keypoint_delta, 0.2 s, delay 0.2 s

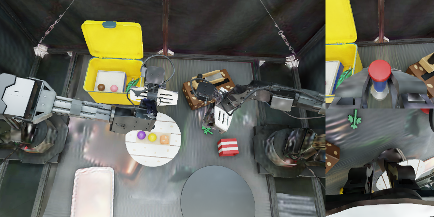R 145 715 239, -47 87 -13, -29 -29 -91, 16. L -22 681 374, 9 52 85, 99 2 -11, 22. Camera 871, 0 93 37, 100 0 0

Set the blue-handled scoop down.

R507530499544517514528518506 L520559525443501506472500493
